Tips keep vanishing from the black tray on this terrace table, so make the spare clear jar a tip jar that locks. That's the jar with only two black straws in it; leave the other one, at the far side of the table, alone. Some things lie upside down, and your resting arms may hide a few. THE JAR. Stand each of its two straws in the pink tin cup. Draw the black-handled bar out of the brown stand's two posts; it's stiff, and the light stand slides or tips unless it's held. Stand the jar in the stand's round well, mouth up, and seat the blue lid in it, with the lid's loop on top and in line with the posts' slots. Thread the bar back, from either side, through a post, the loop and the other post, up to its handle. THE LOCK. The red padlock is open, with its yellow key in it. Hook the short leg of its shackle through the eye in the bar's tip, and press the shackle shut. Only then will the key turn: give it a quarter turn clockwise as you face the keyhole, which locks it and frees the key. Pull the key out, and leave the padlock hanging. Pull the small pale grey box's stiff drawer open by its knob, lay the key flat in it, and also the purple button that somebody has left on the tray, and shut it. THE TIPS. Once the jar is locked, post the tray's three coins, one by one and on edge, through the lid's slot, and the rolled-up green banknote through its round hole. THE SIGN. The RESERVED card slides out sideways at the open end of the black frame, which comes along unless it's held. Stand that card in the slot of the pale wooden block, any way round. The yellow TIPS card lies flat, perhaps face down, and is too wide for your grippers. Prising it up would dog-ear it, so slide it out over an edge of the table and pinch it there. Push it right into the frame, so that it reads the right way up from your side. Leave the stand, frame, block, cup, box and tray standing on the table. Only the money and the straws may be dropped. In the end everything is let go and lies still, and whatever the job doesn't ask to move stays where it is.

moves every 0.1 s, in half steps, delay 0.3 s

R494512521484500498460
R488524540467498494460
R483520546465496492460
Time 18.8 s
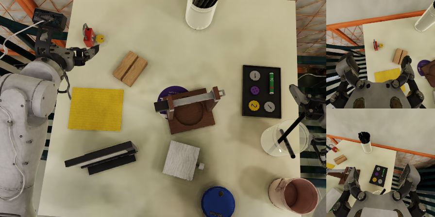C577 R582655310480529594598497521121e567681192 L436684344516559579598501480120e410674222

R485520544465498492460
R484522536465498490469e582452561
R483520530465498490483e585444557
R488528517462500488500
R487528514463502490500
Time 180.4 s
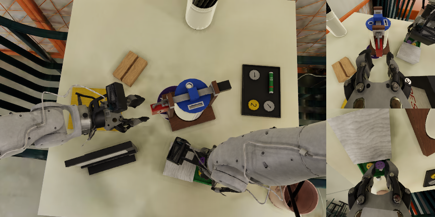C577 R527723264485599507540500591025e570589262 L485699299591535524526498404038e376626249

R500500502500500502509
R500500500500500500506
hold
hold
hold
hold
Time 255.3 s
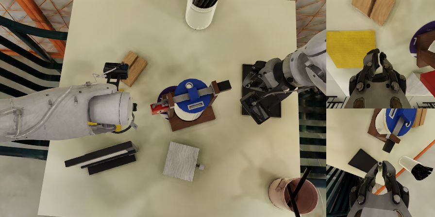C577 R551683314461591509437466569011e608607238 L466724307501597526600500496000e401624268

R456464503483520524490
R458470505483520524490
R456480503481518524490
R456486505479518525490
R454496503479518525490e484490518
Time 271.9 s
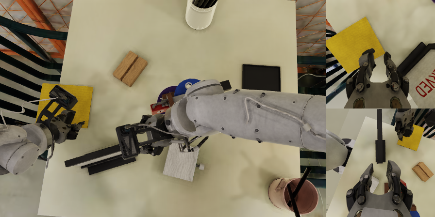C577 R477687274432570479470500596038e572589261 L430720293534584543583494445024e372599248

L478478448515530486500
L480474448515532486500
L480472448515532488500
L490470447515530486500
L498470452513526488500
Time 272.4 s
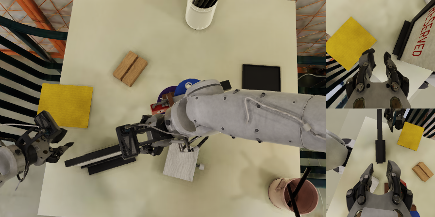C577 R477687274432570479470500596038e572589261 L425716278556573540562495421024e364598235

L500480466507518493500
L509482477505514493500
L518482480503512494500
L518484482503512494500
L517486486504510496500
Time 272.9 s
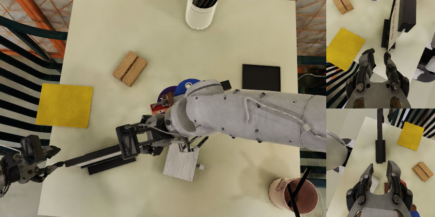C577 R477687274432570479470500596038e572589261 L424711266570564532543498410024e362594229

L513490488504508498500
L513490490504506496500
L511490493502506496500
L511490491502506496500
L513490488502506498500
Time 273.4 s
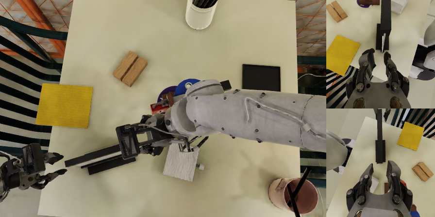C577 R477687274432570479470500596038e572589261 L427708261575560527535499406024e363593230

L509492493
L506494499
L504496504
L502496504
L502496504
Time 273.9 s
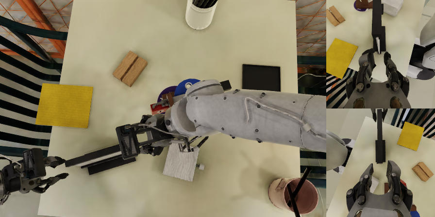C577 R477687274432570479470500596038e571589261 L429707258577559525531499405024e363593231

L504496504
L504496504
L502496504
L502496504
L502496504
L502496504
L502496504
L502496504
L502498502
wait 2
R488512497 L515508504502502498500
R477522493 L527516509
R481518494 L517512506
R483514496 L515510506
R482516498500500498500 L517514506
R481518494 L519514506
R488512497 L510510503
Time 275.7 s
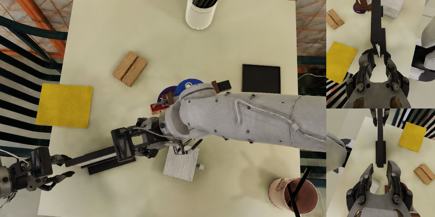C577 R473691272432570479470500596038e569591263 L433708260578557525530500405024e362597230

R494504501 L508508503
L509510505
L511510505
L508510503
L510510503
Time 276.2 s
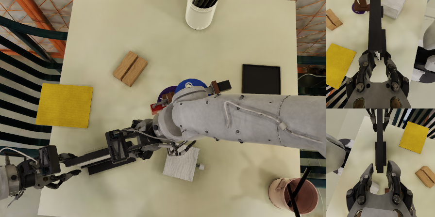C577 R471693272433571479470500595038e566593264 L437711261578557524530500405024e362600231

L506508503
L502504502
hold
R500500500500500500462 L498502502500500500476
R500500500500498500462 L498502502500500500476
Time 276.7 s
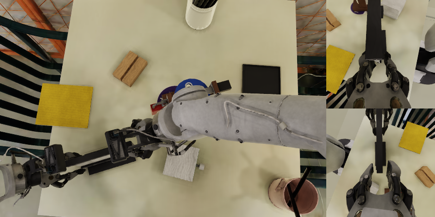C577 R470693272433571479470500595038e566593264 L440712262578557524530500404024e363602234

R500500500500498500475 L498500502500500500487
R500500502500500500484
R500500502500502500483
R500500500500500500483
hold
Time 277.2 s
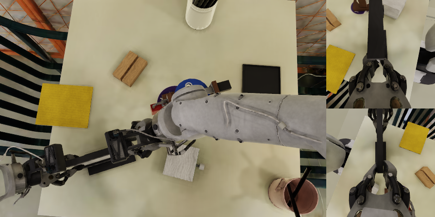C577 R470693272433571478469500595017e566593264 L439712262578557524530500404003e363602234

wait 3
L496500498
L492500497
L487500495
L485502496
R502502504 L460504488
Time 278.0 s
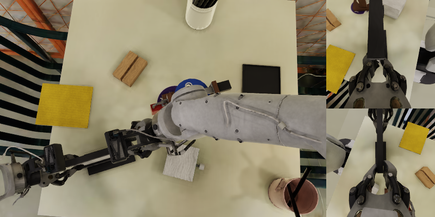C577 R470693271433571478469501595017e566593264 L439712262578557524529500404003e363602234

R504502504 L435506479
R505502506 L442506483
R500500504 L444504484
R500500504 L433502481
R500500504 L444504484
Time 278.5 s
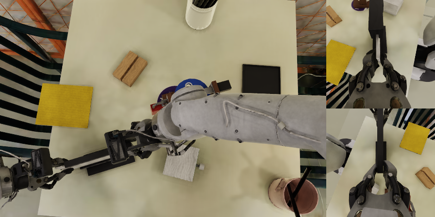C577 R470693271433571477469501595017e565593264 L431712259579557524529500404003e361600229

R502500504 L444504484
R502500504 L435504481
L444506484
L444504484
L433504480
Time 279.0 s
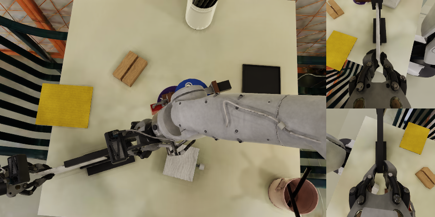C577 R470693271433571478469501595017e565593264 L417712255579556524529500404003e361598227

L444504482
L444504482
L435504479
L443506480
L472498517498490502499
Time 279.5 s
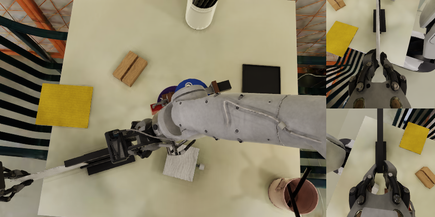C577 R470693272433571478469500595017e566593264 L403712251579557524529500404003e361597227

L492486555498480502499
L500486556500484502499
L516486551502488500499
L529484557502488500499
L538478566502488500499e515478526
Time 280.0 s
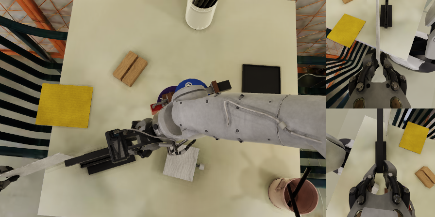C577 R471693272433571478469500595017e566593264 L395711255576558530537500407003e361596227

L527484543502492500499e510484521
L530490537502494500499
L538490548500488500499
L549484561502488498499
L537488540502494498499
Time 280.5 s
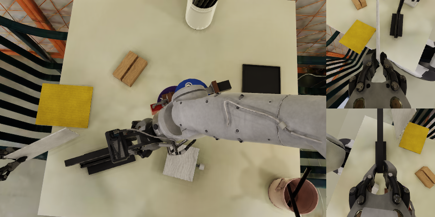C577 R471693272433571478469500595017e566593264 L401707268572558538546501411003e363592231

L537490538502494500499
L544490547502490500499
L555484556504490498499
L536490536502494498499
L538492534500494498499
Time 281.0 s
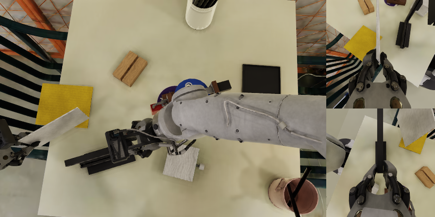C577 R471693272433571478469500595017e566593264 L410705279568558545554501416003e364591232

L545494545500490500499
L556488552502490498499
L540494532
L540496532500494500499
L545496543500490500499
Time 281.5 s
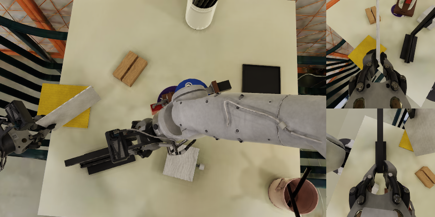C577 R471693272433571478469500595017e566593264 L420703291565557551561502421003e364593234

L558490550502492498499
L540496530
L542498529498494500499
L547500541498488500499
L560496547500490498499
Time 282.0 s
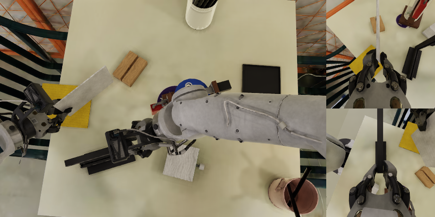C577 R471693272433571478469500595017e566593264 L431701301562556556566502425003e367595240

L541500527
L540500530500494500499
L545504543500488500499e522522530
L558502550500490500499e528526535
L538502532500494500499
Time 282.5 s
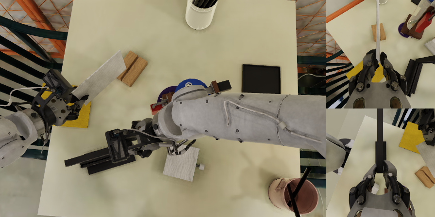C577 R471693272433571478469500595017e566593264 L442700310557556560572501431003e373597248

L540502530500492500499
L538508536498486500499
L546506533498488498499
L535506526498490500499
L527506521500494500499
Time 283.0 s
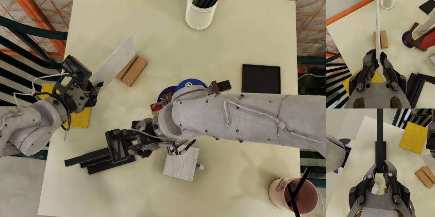C577 R471693272433571478469500595017e566593264 L452701320551556565578501438003e379601256

L518512514500496500499
L507520507
L504520504
L502516504498496500499
L504514504
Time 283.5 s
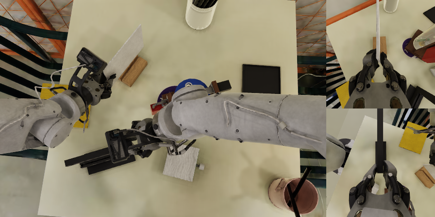C577 R471693272433571478469500595017e566593264 L459703326547557568582500443003e385605261

L504516504e502520500
L502516502e500520500
L500512502
L498504502
hold
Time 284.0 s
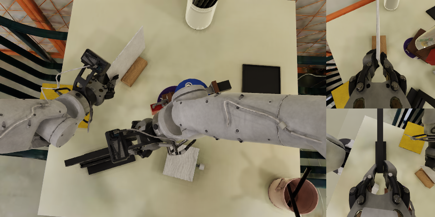C577 R471693272433571478469500595017e566593264 L460707326546557568583500444003e387608262

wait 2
L500502502
L500506502502498498499
L500508502
L498510502
L500508504
L500510502
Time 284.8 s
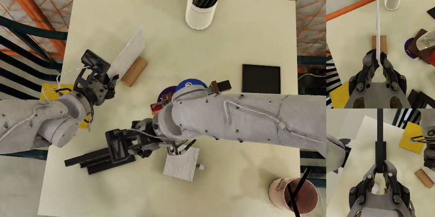C577 R471693272433571478469500595017e566593264 L460708327546556569583500444003e387610262

L502510498
L500510498
L502514500
L500516500
L502512500
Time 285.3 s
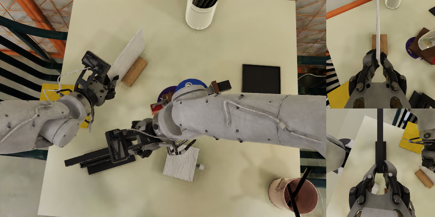C577 R471693272433571478469500595017e566593264 L460710327546556569583500445003e387611263

L500510500
L502512500
L500512500
L502510500
L502506500
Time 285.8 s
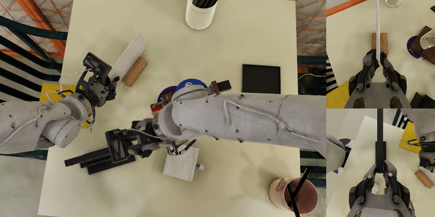C577 R471693272433571478469500595017e566593264 L460713327546556569583500445003e388613263

L502504498
hold
hold
hold
L500500500500498498518
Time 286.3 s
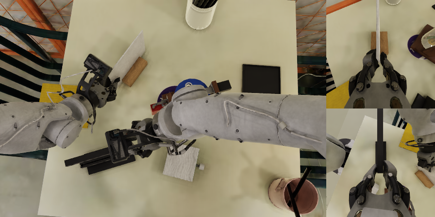C577 R471693272433571478469500595017e566593264 L460715327546556569583500445003e389614263

L500500502500498500518
L500502500500500500513
hold
hold
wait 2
L486484480
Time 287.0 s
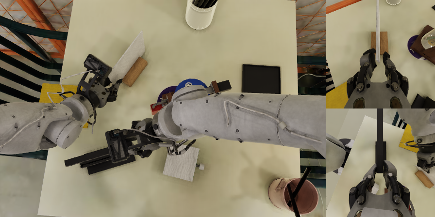C577 R471693272433571478469500595017e566593264 L460715327546556569584499445018e388614263

L473468461
L467470459493496495500
L472480467489494489500
L470494481480492482508
L469506492473490479508
L462506504473488479506
L462504506475490477500
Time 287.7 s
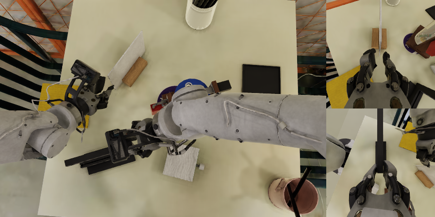C577 R471693272433571478469500595017e566593264 L455710320547557568584494447018e382610258

L457504509475490477500e470506467
L451506508473488477500e472510467
L446504504473488477500
L444504502475490477500
L439504499477488474500
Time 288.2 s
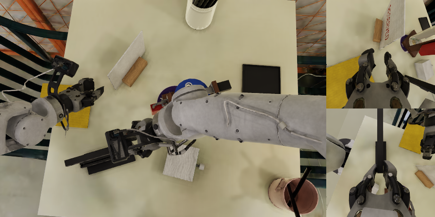C577 R471693272433571478469500595017e566593264 L446712319556562555583461460026e374610251

L437506495477488474500
L432506488477490474500
L428504486477488474500
L425506480479488474500
L427508474481488474500
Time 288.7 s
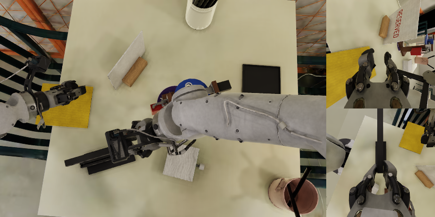C577 R471693272433571478469500595017e566593264 L434712317565559547574437477026e370611246

L450508482488492485500e487520477
L453508477490492485500e487522473
L446502472489488477500
L444510472490488483500
L450512468492488485500
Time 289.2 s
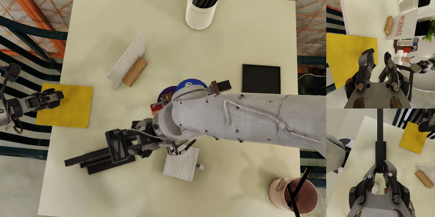C577 R471693272433571478469500595017e566593264 L419713312573552544559420496026e367615240

L449508460492488479500
L447514458492488483500
L449516458494486485500e490530465
L450516451494484481500e491536457
L450518453494484483500
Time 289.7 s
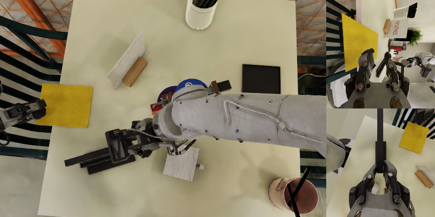C577 R471693272433571478469500595017e566593264 L406714304578539549540409508026e365621235

L459528454496480482500
L465532456496478480500
L471532457496482484500
L485534474499482488500
L492532483499480488500
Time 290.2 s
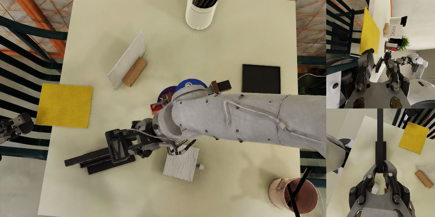C577 R471693272433571478469500595017e566593264 L396717295577529557525404515026e363629226

L496532482499484488500
L494524487499488492500
L497516492499492494500
L502510502500494496500
L507510507500494496500
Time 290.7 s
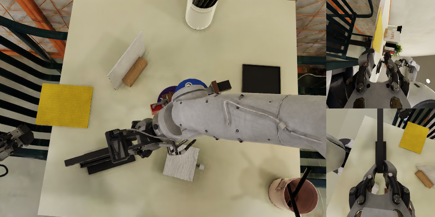C577 R471693272433571478469500595017e566593264 L392725288569521569510402520026e366641216

L509508509
L509508509500496498500e510520485
L507508509500496498500e512522481
L503504508502494496500
L500502504
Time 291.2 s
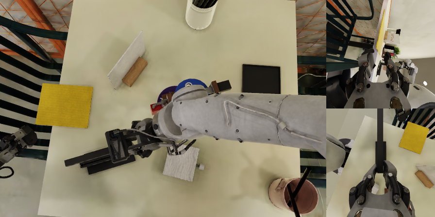C577 R471693272433571478469500595017e566593264 L393728288567519572505402520026e368644215

hold
hold
hold
hold
L509504509
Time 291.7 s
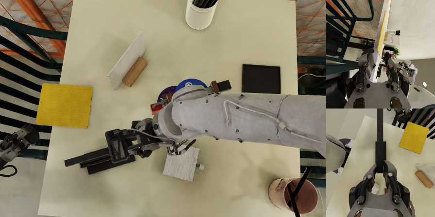C577 R471693272433571478469500595017e566593264 L394729289565518574504402520026e370648212

L516510520
L521508524
L516504520
L516504518e509514495
L518504518e511516493
L512502521
L514502520
